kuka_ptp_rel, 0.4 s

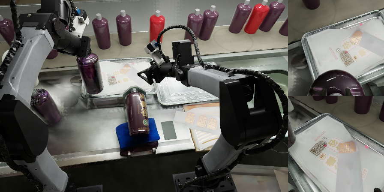R joints 7 92 57 0 -36 -18, 421 -81 173, 59 66 -47, 72 -69 -7, 86. L joints -8 99 104 -58 10 11, 438 138 274, 57 -25 -78, -39 -92 2, 21. Camera -113 4 711, 59 -8 -80, -13 -99 1

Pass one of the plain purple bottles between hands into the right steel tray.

R: PTP_REL {A1 -3.57, A2 -1.65, A3 -14.84, A4 33.69, A5 -6.23, A6 13.29}
R: GRIP(92.8)
L: PTP_REL {A1 -5.60, A2 6.84, A3 8.77, A4 -2.80, A5 2.69, A6 3.00}
L: GRIP(0.0)
